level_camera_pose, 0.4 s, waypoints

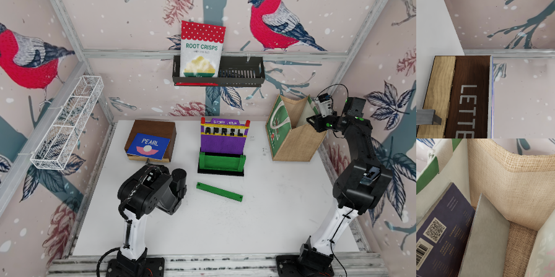R 473 680 672, -34 58 74, 91 0 41, 21. L -233 823 492, -77 7 64, -4 -100 6, 37. Camera 919, 2 78 63, 100 -2 0
R618670418466558574591500541021 L442706373423507564496400506037

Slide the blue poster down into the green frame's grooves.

R618664416464550579591501541022 L443705377424508564495400507036
